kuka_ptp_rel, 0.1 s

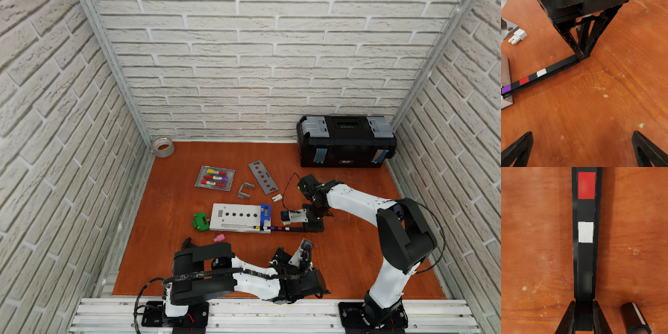R joints 28 104 68 -51 -7 -61, 277 -133 34, -4 12 -99, 100 -1 -4, 16. L joints -83 108 55 -5 -44 -38, 165 -79 45, 73 -29 -62, -47 -87 -14, 94. Camera -118 80 895, 62 0 -78, 0 -100 1

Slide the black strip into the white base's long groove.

R: PTP_REL {A1 -0.99, A2 -0.66, A3 -0.85, A4 -0.07, A5 0.04, A6 -0.95}
R: GRIP(0.0)
